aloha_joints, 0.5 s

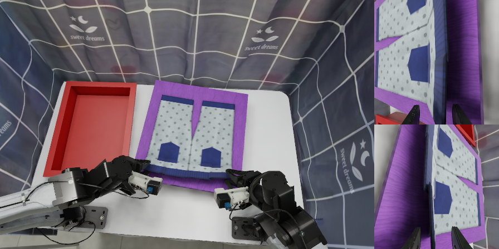R joints 32 15 25 -46 -14 -69, 137 -177 154, 54 62 -56, 71 2 71, 36. L joints -64 51 34 -29 -11 47, 149 80 142, 47 -54 -70, -79 9 -60, 36. Camera -37 -46 920, 40 1 -91, 7 -100 2
[-1.110, 0.892, 0.597, -0.500, -0.186, 0.814, 0.39, 0.553, 0.259, 0.443, -0.808, -0.251, -1.197, 0.39]

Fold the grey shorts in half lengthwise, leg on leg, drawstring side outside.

[-1.144, 1.050, 0.967, -0.933, -0.196, 0.541, 0.39, 0.477, 0.413, 0.769, -1.148, -0.179, -1.064, 0.39]
